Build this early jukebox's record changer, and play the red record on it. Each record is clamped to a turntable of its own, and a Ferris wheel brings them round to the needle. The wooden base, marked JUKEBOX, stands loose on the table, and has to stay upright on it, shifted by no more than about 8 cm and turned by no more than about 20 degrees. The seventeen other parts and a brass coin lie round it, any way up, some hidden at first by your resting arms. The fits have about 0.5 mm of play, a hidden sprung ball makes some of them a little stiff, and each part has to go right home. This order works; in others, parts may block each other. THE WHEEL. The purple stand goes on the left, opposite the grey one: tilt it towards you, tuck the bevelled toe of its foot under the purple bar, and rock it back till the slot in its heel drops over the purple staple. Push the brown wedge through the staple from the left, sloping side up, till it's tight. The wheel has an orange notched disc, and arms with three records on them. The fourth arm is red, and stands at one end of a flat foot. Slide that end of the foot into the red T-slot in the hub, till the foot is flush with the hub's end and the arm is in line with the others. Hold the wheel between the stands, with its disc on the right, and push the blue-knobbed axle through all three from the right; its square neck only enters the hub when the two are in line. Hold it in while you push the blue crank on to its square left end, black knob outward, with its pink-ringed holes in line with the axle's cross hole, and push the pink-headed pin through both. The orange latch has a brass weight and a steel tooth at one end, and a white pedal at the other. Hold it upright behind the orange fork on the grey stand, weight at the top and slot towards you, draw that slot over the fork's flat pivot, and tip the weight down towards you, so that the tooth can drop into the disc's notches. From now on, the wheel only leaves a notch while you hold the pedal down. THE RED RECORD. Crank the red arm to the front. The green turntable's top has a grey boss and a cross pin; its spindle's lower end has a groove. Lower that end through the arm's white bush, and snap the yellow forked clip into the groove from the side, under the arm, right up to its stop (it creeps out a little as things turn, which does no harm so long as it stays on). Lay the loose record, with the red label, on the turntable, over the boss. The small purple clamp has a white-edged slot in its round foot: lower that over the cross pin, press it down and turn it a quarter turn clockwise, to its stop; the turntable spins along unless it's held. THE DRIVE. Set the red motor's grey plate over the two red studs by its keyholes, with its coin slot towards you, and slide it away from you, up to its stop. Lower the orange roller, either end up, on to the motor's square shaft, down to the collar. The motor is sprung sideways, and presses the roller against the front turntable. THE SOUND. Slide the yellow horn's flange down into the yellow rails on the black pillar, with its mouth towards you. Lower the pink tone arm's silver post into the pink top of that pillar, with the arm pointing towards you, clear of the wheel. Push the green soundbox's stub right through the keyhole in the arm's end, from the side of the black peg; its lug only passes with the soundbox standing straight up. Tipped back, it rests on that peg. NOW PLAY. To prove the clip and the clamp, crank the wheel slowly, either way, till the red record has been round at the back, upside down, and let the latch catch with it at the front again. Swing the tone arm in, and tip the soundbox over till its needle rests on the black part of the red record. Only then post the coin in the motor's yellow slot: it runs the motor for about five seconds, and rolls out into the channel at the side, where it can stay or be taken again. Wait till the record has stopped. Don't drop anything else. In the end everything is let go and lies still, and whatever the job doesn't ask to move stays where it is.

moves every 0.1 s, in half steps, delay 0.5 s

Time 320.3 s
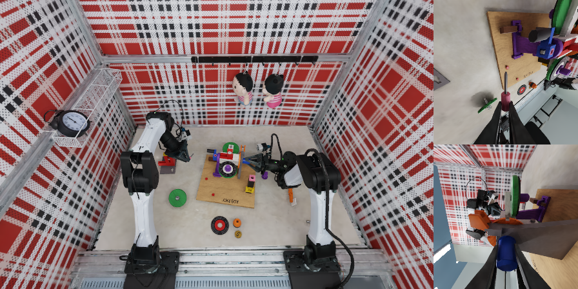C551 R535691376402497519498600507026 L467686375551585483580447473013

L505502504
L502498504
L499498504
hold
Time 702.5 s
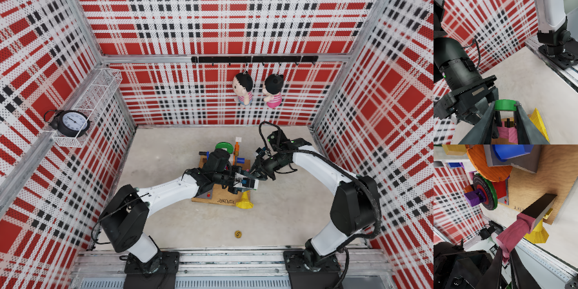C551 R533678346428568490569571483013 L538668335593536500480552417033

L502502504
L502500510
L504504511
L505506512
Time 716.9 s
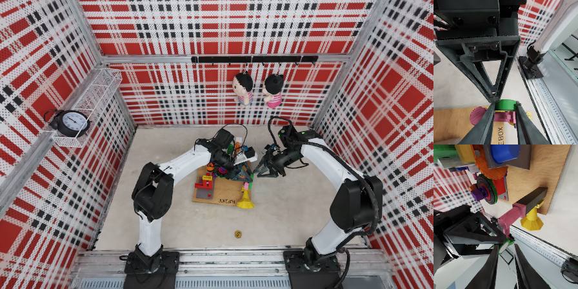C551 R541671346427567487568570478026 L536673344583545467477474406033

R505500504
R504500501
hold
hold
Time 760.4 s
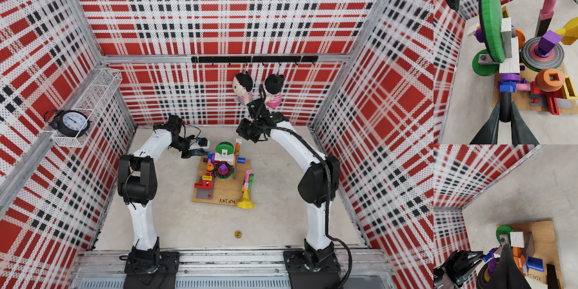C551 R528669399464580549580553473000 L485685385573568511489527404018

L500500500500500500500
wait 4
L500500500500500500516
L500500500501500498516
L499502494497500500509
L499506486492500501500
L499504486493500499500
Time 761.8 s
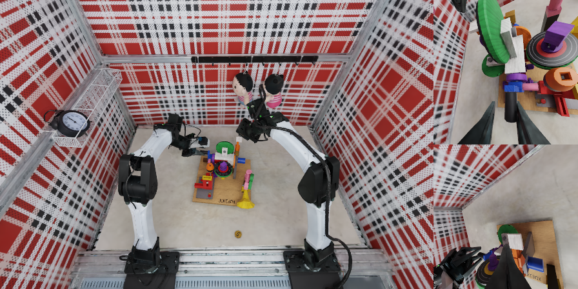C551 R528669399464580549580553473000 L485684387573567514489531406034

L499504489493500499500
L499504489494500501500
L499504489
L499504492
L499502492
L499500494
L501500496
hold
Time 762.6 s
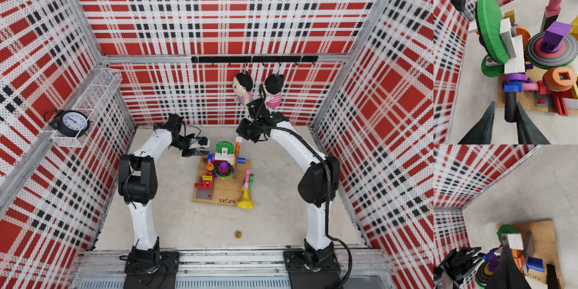C551 R528669399464580549580553473000 L485684387573567513489530405034

hold
hold
hold
R515502494499496507530 L498494499
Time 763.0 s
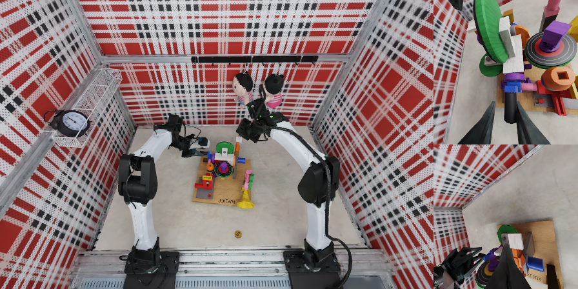C551 R528669399464580549580553473000 L485685386573567512489529405034

R530502489499492514530 L494492498
R551504472500486526520 L488486498
R567486457505480535500 L486482499
R546458460513480534500 L487480500
R534444456523476538500 L489474501
R525450448525472539500 L490468502506502499500
R521468440520472535500 L491466505507502498500
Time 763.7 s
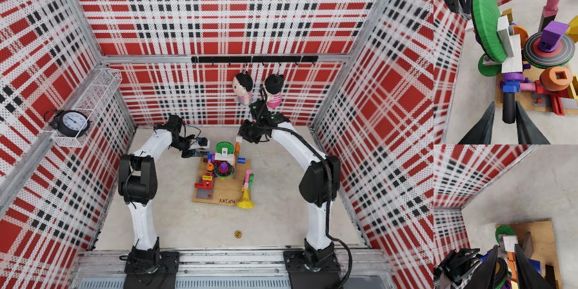C551 R531673398462580546579554472029 L485685386573568512489528404034

R527468439523474535500 L491462505510502498500
R528468435528474536500 L489464504510504498500
R524468427527474533500 L490464502508504499500
R520466423530474533500 L489462504508504499500
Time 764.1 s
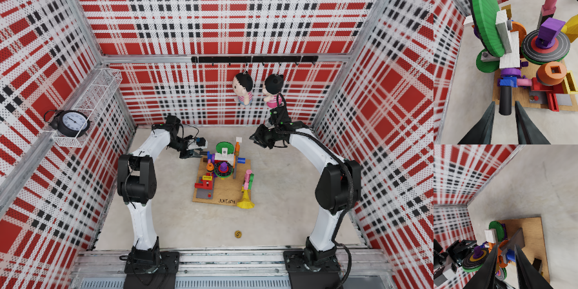C551 R543674393448574544571565475029 L482686385572569510490525404034

R516466420533474532500 L489464504508502499500
R516472415533474532500 L490466502508502499500
R514476411534474531500 L487468503508502499500
R511478408535474529500 L489464504508504499500
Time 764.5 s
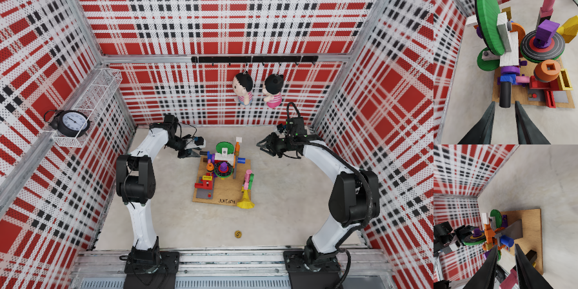C551 R551675383434562542562577483029 L480684384572568510491524403034

R509480401535474529500 L488462505510502498500
R502476429531478523500 L491466505510502498500
R499480426532480521500 L488474508507500501500
R497484419533480520500 L486476514506498502500
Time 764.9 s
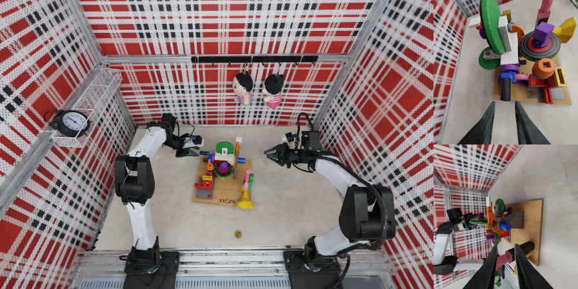C551 R557675372423548543551586494029 L479682384572569510491524403034

R503496399533480522500 L481476520505494504500
R501490423527482517500 L483482520505496504500
R490496424530480517500 L480518528500492497500
R480508421533478517500 L479550537496490489500
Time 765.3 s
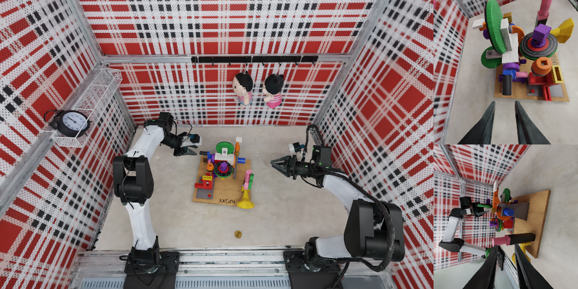C551 R560676360416534542540591507029 L477680384572568511491524403034

R481514419529480516500 L481562539496490486500
R463510444527480512500 L486584543492492478500
R446502468526480506500 L491590542494494472500
R429510476524480502500 L496592543495494468500
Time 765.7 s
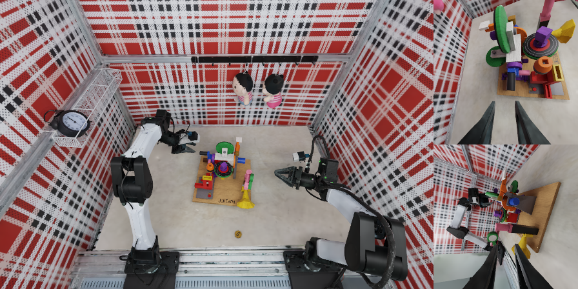C551 R562677350412522541532593519029 L475677386572568513493526404034

R445506485517486501500 L498572534499496473500
R449488484518494507500 L500568534500496472500
R442474473520498514500 L505568535501496470500
R432470460519496518500 L505578535498496467500
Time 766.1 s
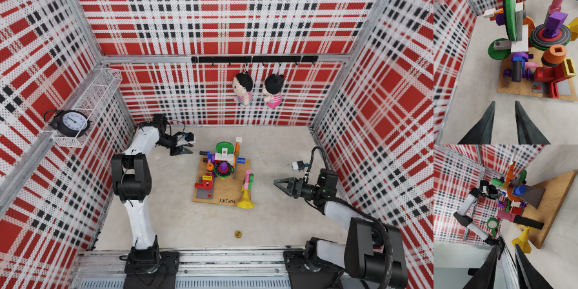C551 R559681341408513537524592530029 L471685390576564515500524403034

R449466471517498517500 L503570528496498473500
R478460489518504512500 L512560520495500478500
R496466499516508508500 L521544512496500483500
R499480494509506505500 L526540509494502485500
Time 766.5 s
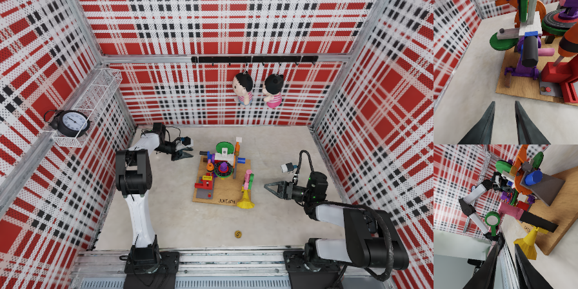C551 R549684338404509528519591537029 L470696393583554516506521402034

R502492491 L527542504493502486500
R500498490 L526544503492502488500
R500500487 L526540500493502489500
R500498490 L526536500492504491500
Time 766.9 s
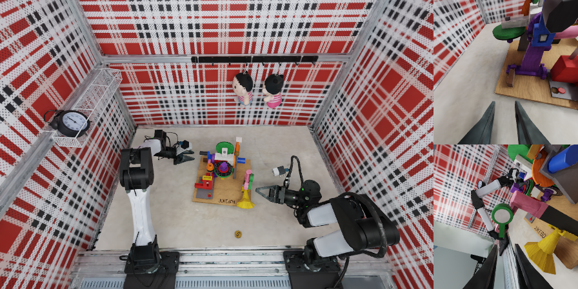C551 R541681334403501525512589543029 L470706397588543517510517402034

R499496494 L524534499494504492500
R500496497 L523536501494502492500
L524532502495502493500
L520528501495502493500
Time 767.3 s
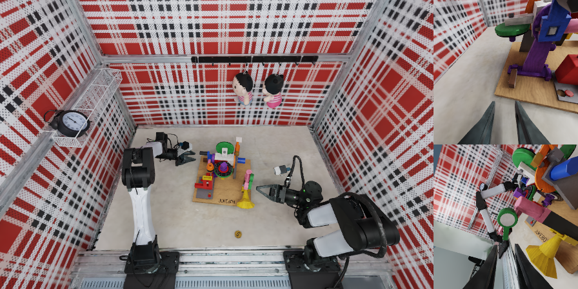C551 R541680334403500526512589544029 L472710397590540517512515402034

L517528498495502496500
L513528497495502496500
L511526496495502496500
L511524496495504496500
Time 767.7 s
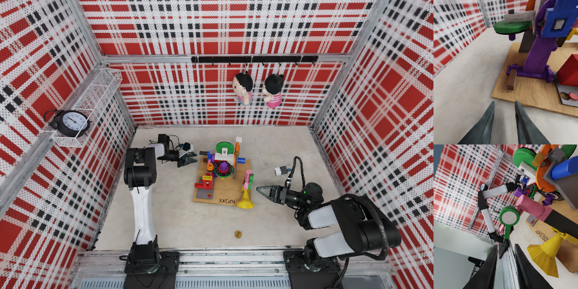C551 R541680333404499527512589545029 L474712397591537516512512401034

L511526496494504498500
L511522496
L507508501
L503492505
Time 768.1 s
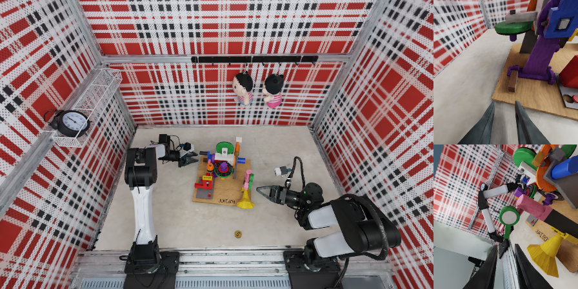C551 R541680333404499527512589545029 L475712398592536516512512402034

L499488507
L498492506
L499496502
hold
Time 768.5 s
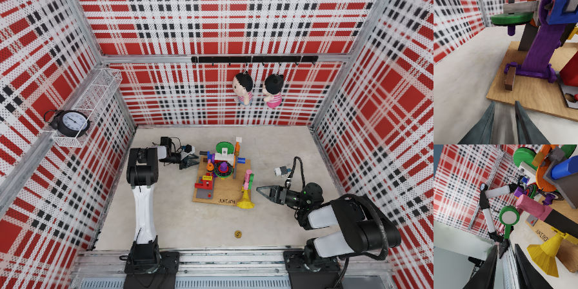C551 R541680333404499527512589545029 L476717397592536513511508401034

hold
hold
L504500498502500501466
L511500499502500501466
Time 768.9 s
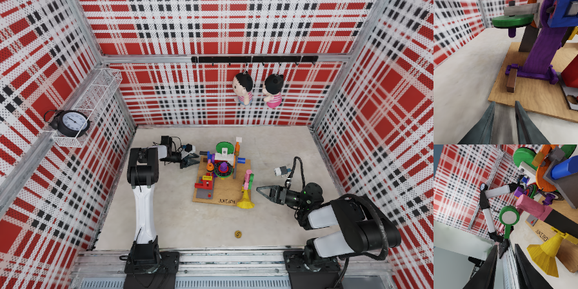C551 R541680333404499527512589545029 L476716398593535514511510401034

L514500499502498501487
L518500497
L519500495
L516494500
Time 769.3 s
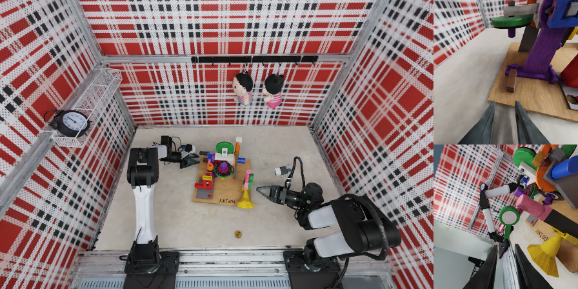C551 R541680333404499527512589545029 L476716398593535513511510401023

L510490503
L505488504
L502488504
L500488503
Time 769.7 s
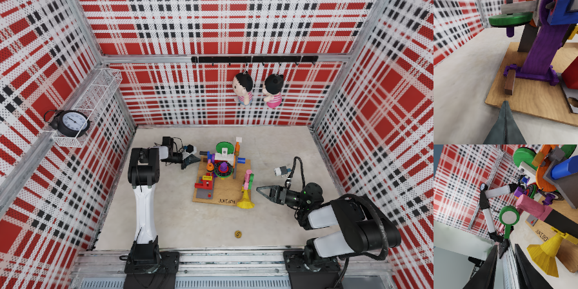C551 R541680333404499527512589545029 L479717397593535513510509401000

L502488501
L502488501
L499488504
L499492504
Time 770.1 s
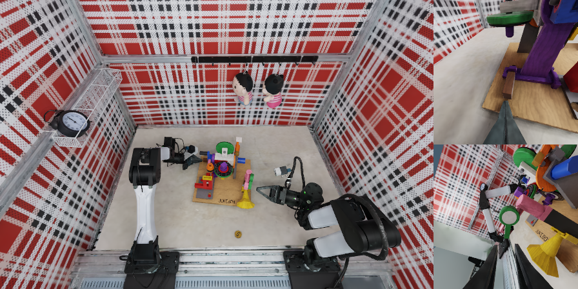C551 R541680333404499527512589545029 L480717397593535513510509401000

hold
L497504500
L498504499
hold
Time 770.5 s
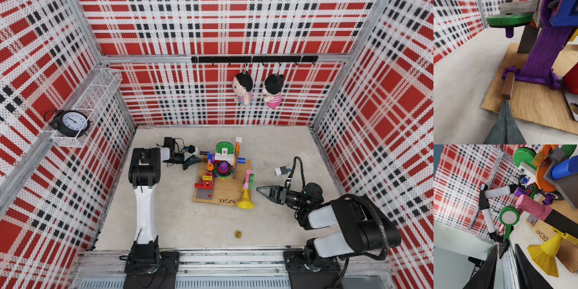C551 R541680333404499527512589545029 L480716396593535513511509401000

hold
L504504498
L508504496
L516502493498504496500
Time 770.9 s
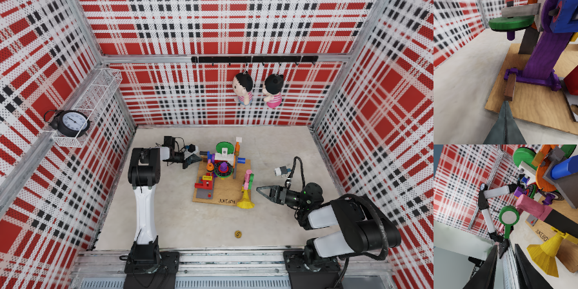C551 R541680333404499527512589545029 L480715397592536514511510401000

L525498489499506494500
L521494494501506496500
L523494491499506494500
L526492488498508493500
L530492486498508493500
L535490482498510490500
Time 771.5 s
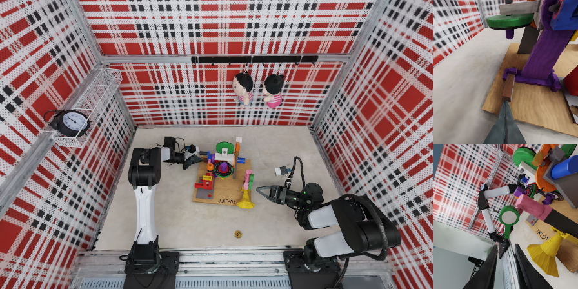C551 R541680333404499527512589544029 L481716396592536514511510401000

L539490481498512490500
L545488477498512490500
L545488477498512490500
L543488476498512490500
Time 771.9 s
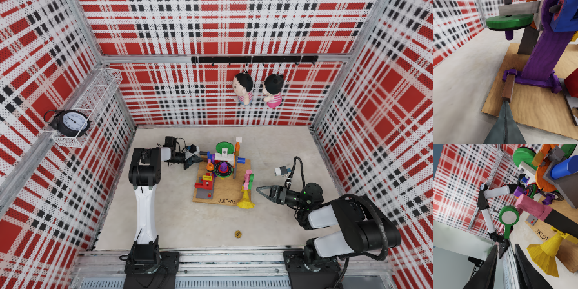C551 R541680333404499527512589545029 L481716396592536514511510401000

L542488478498514490500
L542488478498514490500
L542488478498514490500
L543488479500514490500
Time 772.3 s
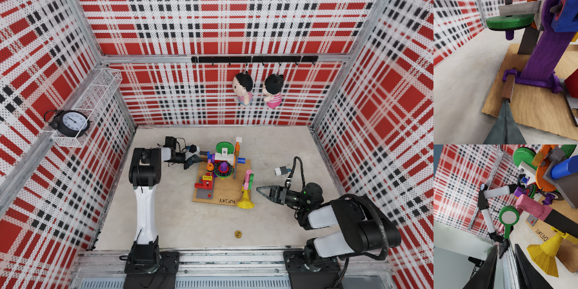C551 R541680333404499527512589545029 L481716397592536514511510401000

L543488479500514490500
L542488478499514489500
L542488478498514490500
R498500499493502502500 L524492486498510493500
R498498499487502503500 L509494492501506496500
R498498499485502503500 L500496497503504497500
R500496503483504502500 L493496502501502498500
R500500503486504501500 L493496502
R501502506489504501500 L486496504
R501504506490504502500 L482496506
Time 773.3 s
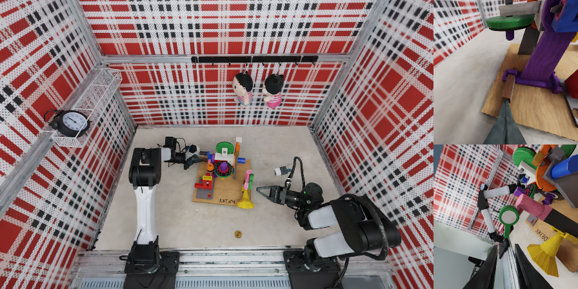C551 R541680333404499526512589544029 L481716397592536514511510401000

R501504506492502501500 L481496505
R499502504494502501500 L476498507
R500502503 L474502507503500497500
L474504507
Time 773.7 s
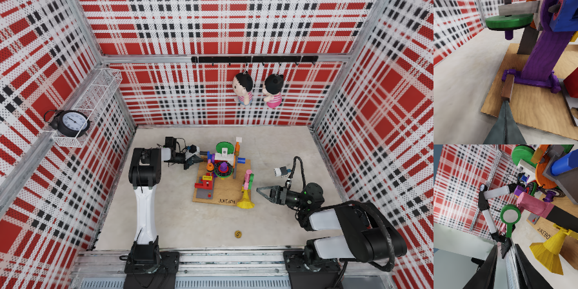C551 R541679332404500527511591540029 L481716396592536513511509401000

L479506503
L485506503
L490508502
L493510502
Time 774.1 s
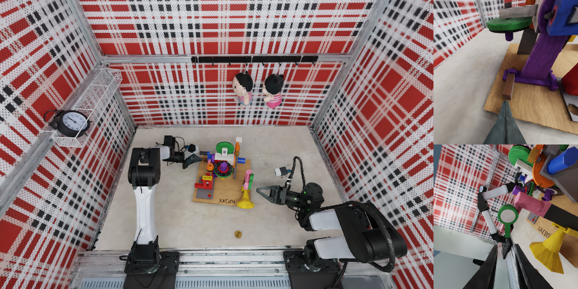C551 R541680332404501528511592537029 L480715397592537513510510401000

L495510503
L495510503
L494512501
L497514497495500496500
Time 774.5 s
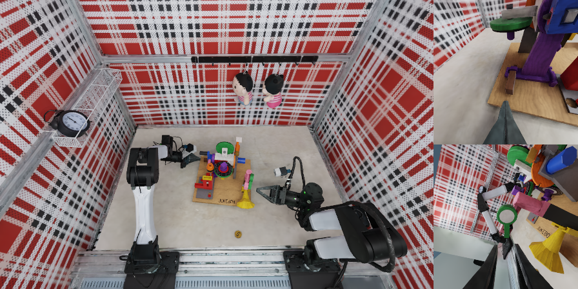C551 R541680332404501528511592536029 L477714397592537514510511401000

L498510496
hold
hold
hold
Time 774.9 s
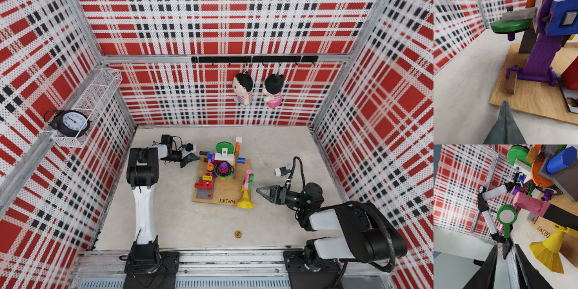C551 R541680332404501528511592536029 L477714398592536514510513401000

hold
hold
R488498505
R477498509
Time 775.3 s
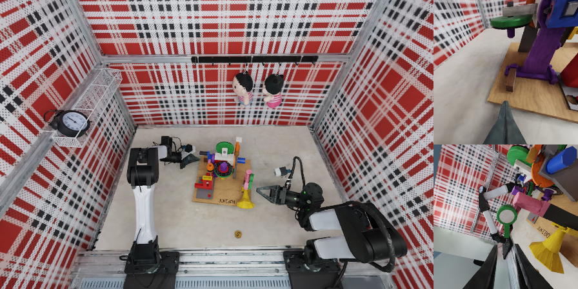C551 R541680332404501528511592536029 L476716397593535513510511401000

R471498513
R474500515
R486502514
R487500513
R487500513
R483498512
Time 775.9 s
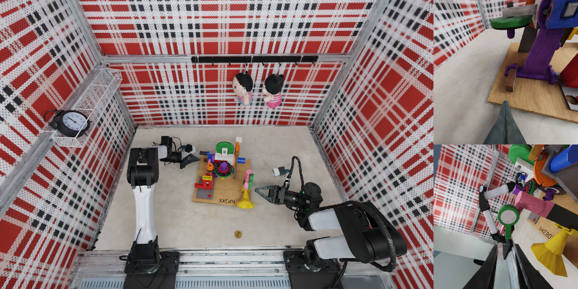C551 R539679332404501527511592537029 L476715397593535513510511401000

R481500513
R484500510
R490500510
R496498507
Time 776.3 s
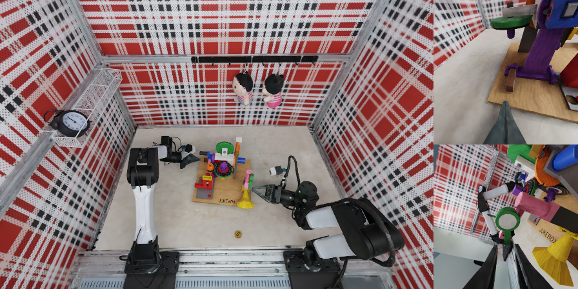C551 R536680333404501527511593536029 L476715397593535513510511401000

R496498507
R498498506
R498498506
R497498503
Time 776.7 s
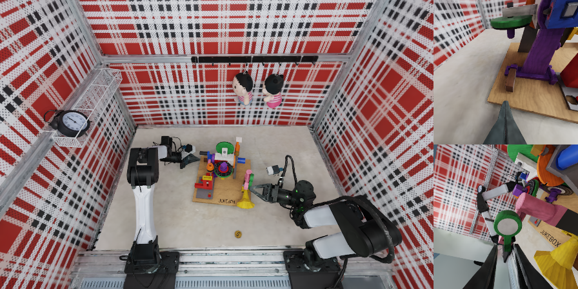C551 R534680334404501527511593536029 L476715397593535513510511401000

hold
hold
R500498500502500501495
R500500500500500500495
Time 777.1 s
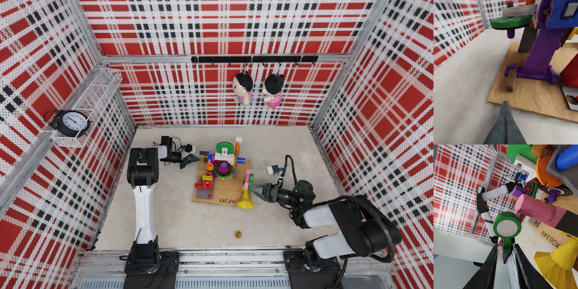C551 R534680335404501528512593535029 L476715397593535513510511401000

R500500500500500500495
R500500500500500500495
R500500500500500500495
R500500500500500500495
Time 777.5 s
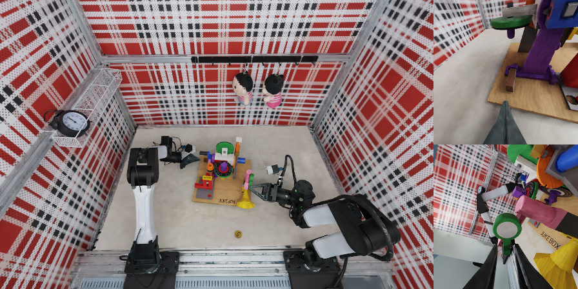C551 R533680335404501528512592536028 L476715397593535513510511401000

R500500500500500500495
R500500500500500500495
R500500500500500500495
R500500500500500500495
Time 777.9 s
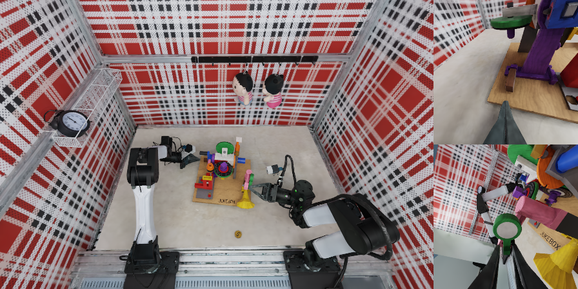C551 R533680335404501528512592537021 L476715397593535513510511401000

R500500500500500500495
R500500500500500500495
R500500500500500500495
R500500500500500500495
